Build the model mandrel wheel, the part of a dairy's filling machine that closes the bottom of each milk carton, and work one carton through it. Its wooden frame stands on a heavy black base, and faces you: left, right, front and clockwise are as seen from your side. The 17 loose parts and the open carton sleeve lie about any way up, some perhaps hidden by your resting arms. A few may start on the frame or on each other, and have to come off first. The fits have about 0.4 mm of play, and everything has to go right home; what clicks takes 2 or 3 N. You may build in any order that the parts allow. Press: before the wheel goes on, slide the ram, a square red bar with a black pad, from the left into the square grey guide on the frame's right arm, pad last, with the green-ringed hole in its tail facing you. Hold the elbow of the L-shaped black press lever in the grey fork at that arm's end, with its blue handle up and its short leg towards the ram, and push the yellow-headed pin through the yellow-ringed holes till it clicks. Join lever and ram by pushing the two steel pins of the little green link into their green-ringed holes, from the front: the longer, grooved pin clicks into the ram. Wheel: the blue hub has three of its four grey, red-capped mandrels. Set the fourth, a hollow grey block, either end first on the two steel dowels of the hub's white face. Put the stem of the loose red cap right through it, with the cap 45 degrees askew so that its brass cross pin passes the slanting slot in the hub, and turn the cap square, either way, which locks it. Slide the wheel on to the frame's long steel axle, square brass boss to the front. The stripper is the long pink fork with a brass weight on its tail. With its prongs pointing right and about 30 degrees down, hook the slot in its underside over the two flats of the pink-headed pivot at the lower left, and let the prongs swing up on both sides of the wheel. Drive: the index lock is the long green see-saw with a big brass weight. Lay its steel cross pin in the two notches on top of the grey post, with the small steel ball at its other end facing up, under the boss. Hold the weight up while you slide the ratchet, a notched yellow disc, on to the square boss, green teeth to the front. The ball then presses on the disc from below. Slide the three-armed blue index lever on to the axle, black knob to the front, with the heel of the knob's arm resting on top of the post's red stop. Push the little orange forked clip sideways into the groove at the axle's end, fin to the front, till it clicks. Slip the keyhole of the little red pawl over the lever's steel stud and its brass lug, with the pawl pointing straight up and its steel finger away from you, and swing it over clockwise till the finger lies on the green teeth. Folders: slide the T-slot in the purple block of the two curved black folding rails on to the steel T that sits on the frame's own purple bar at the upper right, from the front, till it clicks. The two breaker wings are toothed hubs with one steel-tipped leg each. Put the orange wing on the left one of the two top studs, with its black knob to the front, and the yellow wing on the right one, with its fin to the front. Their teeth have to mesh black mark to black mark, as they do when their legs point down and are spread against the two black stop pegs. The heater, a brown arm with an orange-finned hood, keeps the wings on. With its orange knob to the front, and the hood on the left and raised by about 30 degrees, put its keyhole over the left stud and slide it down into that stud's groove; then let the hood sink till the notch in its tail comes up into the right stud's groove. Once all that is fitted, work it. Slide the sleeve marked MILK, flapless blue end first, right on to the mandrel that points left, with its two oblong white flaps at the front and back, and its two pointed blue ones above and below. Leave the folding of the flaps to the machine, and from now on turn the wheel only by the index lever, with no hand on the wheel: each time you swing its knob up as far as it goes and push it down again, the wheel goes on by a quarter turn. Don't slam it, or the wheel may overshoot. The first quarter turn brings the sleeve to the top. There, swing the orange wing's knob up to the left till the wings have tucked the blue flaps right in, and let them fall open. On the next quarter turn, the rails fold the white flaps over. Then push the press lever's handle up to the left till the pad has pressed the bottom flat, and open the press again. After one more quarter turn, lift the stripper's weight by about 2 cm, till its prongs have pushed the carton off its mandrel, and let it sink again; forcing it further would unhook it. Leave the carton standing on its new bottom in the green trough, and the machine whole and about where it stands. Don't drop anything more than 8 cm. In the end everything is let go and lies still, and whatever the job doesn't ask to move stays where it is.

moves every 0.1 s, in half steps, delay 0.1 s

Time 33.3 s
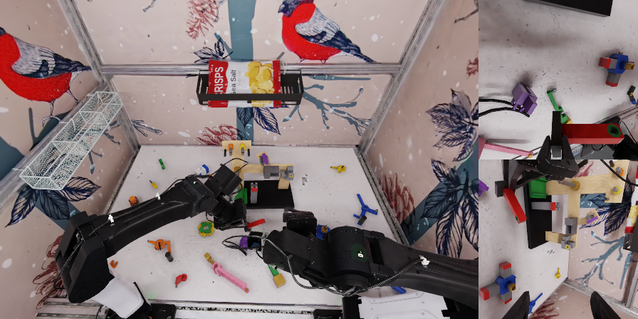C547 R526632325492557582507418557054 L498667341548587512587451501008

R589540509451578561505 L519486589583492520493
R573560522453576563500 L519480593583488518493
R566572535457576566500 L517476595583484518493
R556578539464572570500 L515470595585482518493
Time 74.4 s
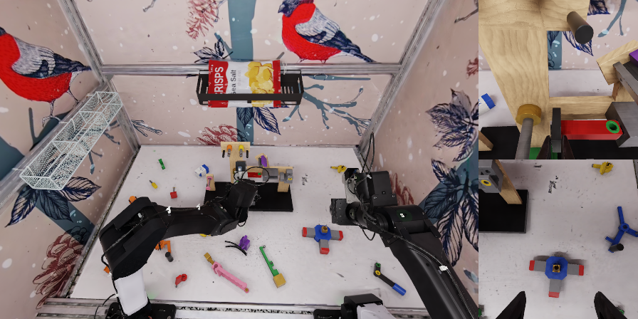C547 R568650343503581559600500496060 L498660385510527596599497490008

L492508502498500508493
L492508502498502508493
L490508503498500508493
L490508503498500508493
L498504492498500504493
L503498482500500500493
L502498468
L502498454
L505500442
L515506435496506504493
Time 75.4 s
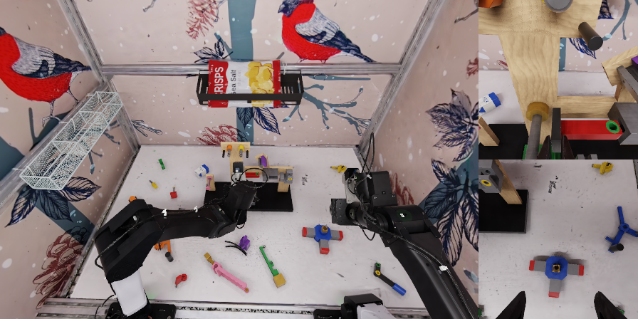C547 R568650343503581559600500496060 L495658383506526596600496494008

L534502428499522514493
L542496428499532522493
R496498502502504502500 L544484430506546538493
R492494506504506506500 L548470431513556547493
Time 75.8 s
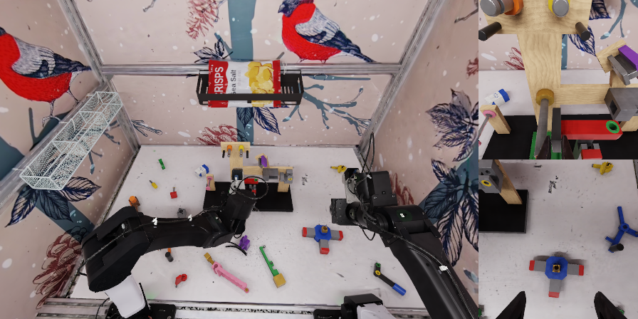C547 R568650343503581559600500496060 L494657374508525597600501492008

R469482524515512523492 L552464429519566557493
R446468539526518539492 L556458427525572561493
R406452547533522564487 L560454423535576564493
R380442548538524582491 L562452419544578566493
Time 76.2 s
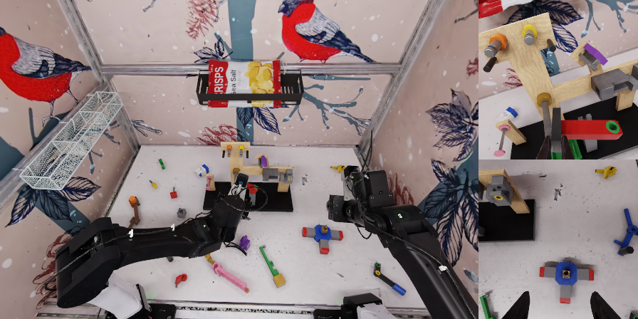C547 R563648346498577564599510492051 L494650366522521595592527473008

R364430535533522598486 L560448427556578567493
R357422526530518607491 L559442437564578569493
R358414507518514613494 L553436445574574568493
R359412493510508616500 L547430447584570566493
